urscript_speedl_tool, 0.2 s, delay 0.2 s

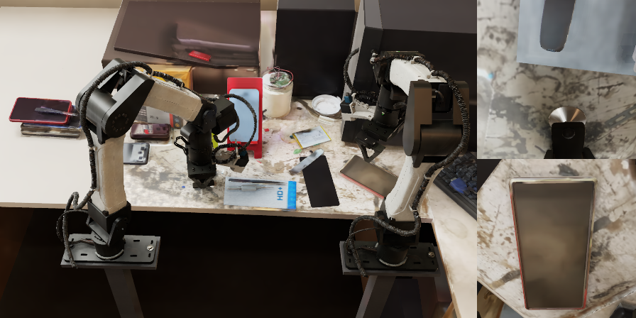R 335 906 898, 0 100 1, 64 -1 77, 93. L -91 1004 872, 0 100 0, 11 0 -99, 15. Camera 1019, 0 73 69, 100 0 0

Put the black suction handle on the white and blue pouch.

speedl(in_tool([0.000, 0.000, 0.000, 0.00, 0.00, 0.00]), a=5) # right
rq_move(0) # right
speedl(in_tool([0.072, 0.019, -0.121, 0.02, -0.01, 0.10]), a=5) # left
rq_move(255) # left
